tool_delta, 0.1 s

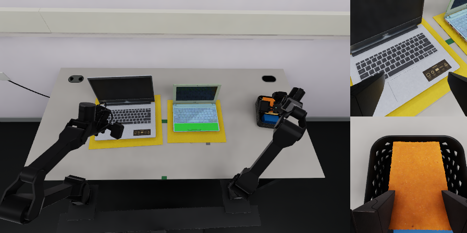R 559 930 599, 7 84 54, 99 0 -14, 56. L -268 805 440, 32 71 63, 90 -1 -44, 79. Camera 1000, 2 86 50, 100 -2 0

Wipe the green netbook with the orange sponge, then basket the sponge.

R488501520499500500483 L500500500500500500501
